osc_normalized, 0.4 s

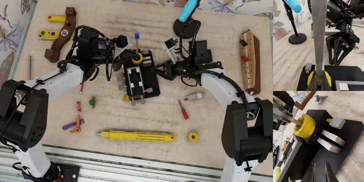R 444 -33 49, 4 89 -45, 63 -38 -68, 18. L 468 50 113, 31 -91 -29, -95 -32 0, 7. Camera 159 1 764, 25 4 -97, 13 -99 -1

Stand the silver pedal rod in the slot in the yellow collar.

[0.000, 0.000, 0.000, 0.000, 0.000, 0.000, 0.61, -0.003, 0.001, 0.001, 0.005, 0.010, -0.008, 0.57]
